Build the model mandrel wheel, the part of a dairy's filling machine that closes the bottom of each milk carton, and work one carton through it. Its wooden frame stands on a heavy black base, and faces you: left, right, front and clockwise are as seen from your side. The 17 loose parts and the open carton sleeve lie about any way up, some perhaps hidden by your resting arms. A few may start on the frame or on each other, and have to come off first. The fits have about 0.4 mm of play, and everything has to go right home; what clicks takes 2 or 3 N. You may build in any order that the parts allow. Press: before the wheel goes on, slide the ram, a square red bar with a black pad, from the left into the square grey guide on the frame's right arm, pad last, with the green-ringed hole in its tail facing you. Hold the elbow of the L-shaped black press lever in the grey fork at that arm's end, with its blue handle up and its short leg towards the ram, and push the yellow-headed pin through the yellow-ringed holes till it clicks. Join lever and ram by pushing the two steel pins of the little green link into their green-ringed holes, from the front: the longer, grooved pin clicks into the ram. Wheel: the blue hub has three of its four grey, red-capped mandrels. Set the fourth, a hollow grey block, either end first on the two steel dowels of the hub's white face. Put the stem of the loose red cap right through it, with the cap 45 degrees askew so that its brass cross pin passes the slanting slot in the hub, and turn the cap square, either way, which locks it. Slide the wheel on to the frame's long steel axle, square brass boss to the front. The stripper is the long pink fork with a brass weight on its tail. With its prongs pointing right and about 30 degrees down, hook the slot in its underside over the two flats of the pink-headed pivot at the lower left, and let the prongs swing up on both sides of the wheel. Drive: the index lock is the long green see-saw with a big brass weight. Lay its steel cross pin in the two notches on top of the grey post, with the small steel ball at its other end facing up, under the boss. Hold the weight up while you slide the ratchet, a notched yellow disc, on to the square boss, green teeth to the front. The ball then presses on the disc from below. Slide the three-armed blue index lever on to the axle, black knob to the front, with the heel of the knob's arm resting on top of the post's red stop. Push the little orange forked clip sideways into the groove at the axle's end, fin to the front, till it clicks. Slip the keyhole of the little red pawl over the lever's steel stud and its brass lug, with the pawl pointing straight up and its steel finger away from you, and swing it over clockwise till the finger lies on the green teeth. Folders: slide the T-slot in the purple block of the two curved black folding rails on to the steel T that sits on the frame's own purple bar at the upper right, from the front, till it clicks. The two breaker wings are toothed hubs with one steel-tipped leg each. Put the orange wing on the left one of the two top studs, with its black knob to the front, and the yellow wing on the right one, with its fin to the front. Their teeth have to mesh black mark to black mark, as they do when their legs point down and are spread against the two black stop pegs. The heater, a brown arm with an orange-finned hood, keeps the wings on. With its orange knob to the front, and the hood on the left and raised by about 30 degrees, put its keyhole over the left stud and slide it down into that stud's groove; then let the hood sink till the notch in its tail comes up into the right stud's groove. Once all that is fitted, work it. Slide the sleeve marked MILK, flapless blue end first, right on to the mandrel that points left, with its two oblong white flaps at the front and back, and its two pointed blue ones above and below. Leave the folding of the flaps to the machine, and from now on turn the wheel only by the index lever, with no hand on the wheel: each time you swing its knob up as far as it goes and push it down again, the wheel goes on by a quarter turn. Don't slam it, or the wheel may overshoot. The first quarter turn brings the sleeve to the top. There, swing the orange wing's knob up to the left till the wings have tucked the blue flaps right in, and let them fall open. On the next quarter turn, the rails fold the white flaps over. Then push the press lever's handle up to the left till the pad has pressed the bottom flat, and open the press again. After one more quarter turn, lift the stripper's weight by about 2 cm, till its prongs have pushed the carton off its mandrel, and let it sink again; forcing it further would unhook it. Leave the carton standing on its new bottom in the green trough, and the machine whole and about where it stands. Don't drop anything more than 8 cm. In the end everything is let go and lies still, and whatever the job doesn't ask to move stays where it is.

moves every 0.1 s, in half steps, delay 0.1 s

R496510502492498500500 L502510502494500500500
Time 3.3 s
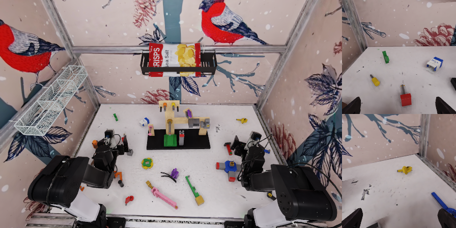C547 R587674373527521594595510470093 L421673380492517598600507507092

R492520504484496501500 L502518504488502501500
R485522511474494501500 L507522510478502499500
R481512519470492502500 L509518518474504499500
R469492520468488502500 L511500521470504498500
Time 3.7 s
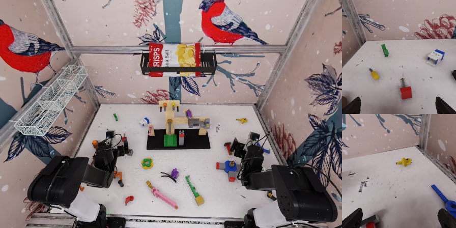C547 R587678373527530592595508470093 L421677380492525597599508506092

R463490514462486502500 L513496519468506498500
R458488496456484502500 L514496507462506496500
R457488482452482503500 L514498497458506496500
R458484460448482501500 L513496481456506496500
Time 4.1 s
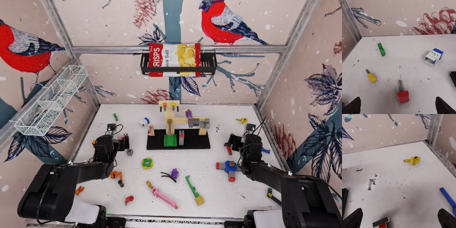C547 R582672377520542588597506475093 L423674384494536593600508503092

R457482444446482501500 L512490469454504496500
R458478426448484501500 L510486453454504496500
R461476412450484501500 L509482443456504496500
R472486419458488500500 L505490448462504496500
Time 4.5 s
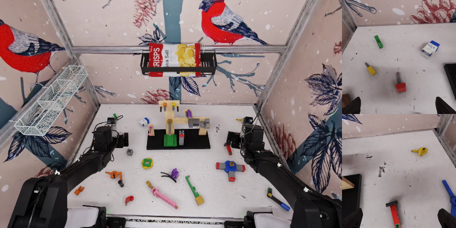C547 R576665371513559579598503482093 L424669381496552585600507500092

R477486415462488500500 L505490440464502496500
R479484411462488498500 L505486436466502496500
R477472407466486500500 L504472432468502496500
R479458409472488499500 L504460424470502496500
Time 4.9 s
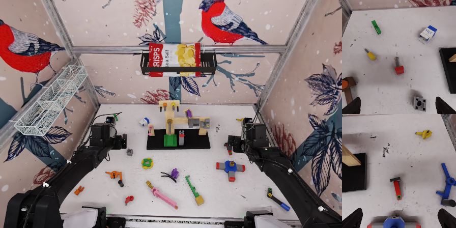C547 R572662360509573568599500487093 L424667373498566575600506498092

R483456407474488499500 L503458414470502496500
R483462409476488499500 L501464408468502496500
R488470427482490499500 L501468410472502495500
R491478446488492499500 L502472422476500495500
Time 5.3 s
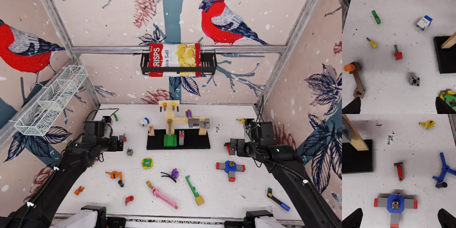C547 R570654349506579561600499492093 L424659363499574567600505496092

R494484462492494498500 L502476432482500497500
R495482474496496500500 L501478444486500497500
R495478480 L502478454490500497500
R495476486 L502478464492500496500
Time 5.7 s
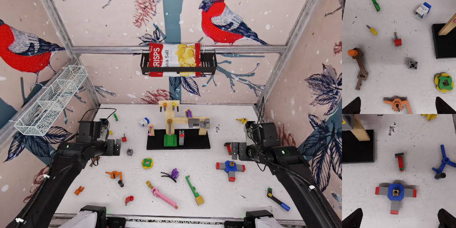C547 R569653344505582557600499493093 L424656354500580561600504496092

R495478490 L503474474
R496482494 L503472480
R496482496 L503470482
R496482496 L503470482
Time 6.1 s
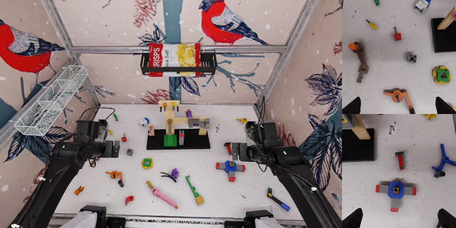C547 R569653343505582557600499494093 L424655351500582558600503496092

R496482496 L503470482504500496500
R498482496 L503474488
R498482498 L504478492
R498482498 L504482496
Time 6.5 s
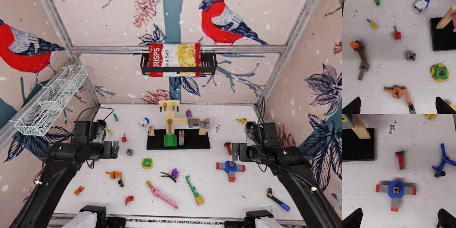C547 R569653343505583556600499494093 L424653349500582558600503496092

R498482498 L504482498
R498482498 L504482498
R498482498 L502482498
R498484498 L502482498
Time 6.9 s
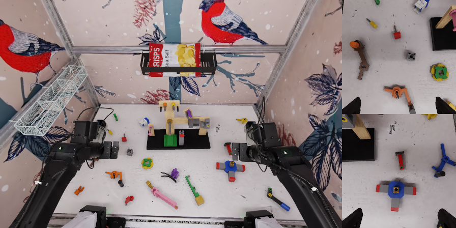C547 R569652343505582557600499494093 L424653349500582557600502496092

R498490498 L502482498
R498498498 L504482498
L504482498
L502484498
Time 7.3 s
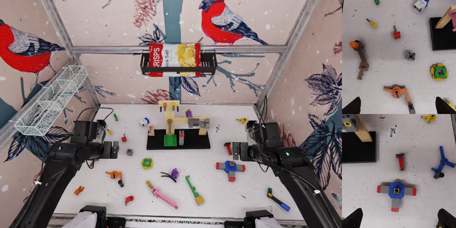C547 R569650342504581558600499494093 L424652349501582558600502496092

L502486498
L502486498
L502486500
L502486500
L502486500
L502488500
L502488500
L502488500
L502488500
L502488500
L502490500
L500492498
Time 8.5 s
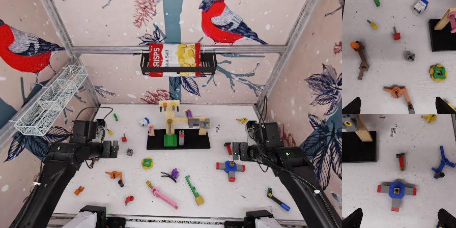C547 R569650342504581558600499494093 L424651349501581558600502496092

L500496498
hold
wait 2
R499512520492494498485
R498522538484490495485
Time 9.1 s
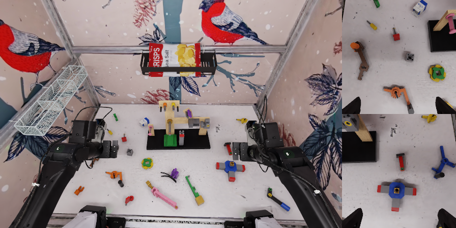C547 R569650342504581558600499495090 L424650348501581559600501496092

R502552578468486494469
R508578610456484494477
R516608621452482497472
R518624617452482499484
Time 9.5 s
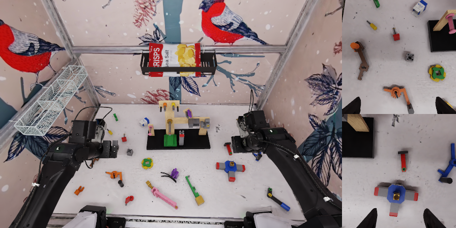C547 R568661354503592540600496501053 L424650348502581559600501496092

R519622595464484502491
R518620581472486503500
R515594547482492503500
R509568524490494503500
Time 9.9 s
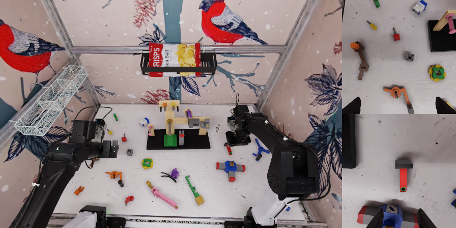C547 R571683368501599517600498509041 L424650348502581559600501496092

R505530512
R504512506
R506514498
R506514494
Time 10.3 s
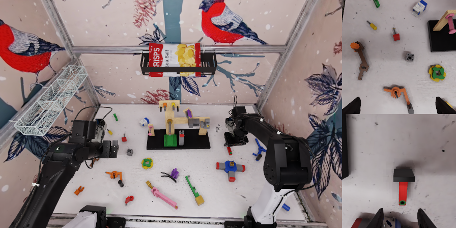C547 R571687372500599517599498511041 L424650348502581559600501496092

R506514492494500502500
R507514490494500502500
R507514490492500502500
R507516490492502500500
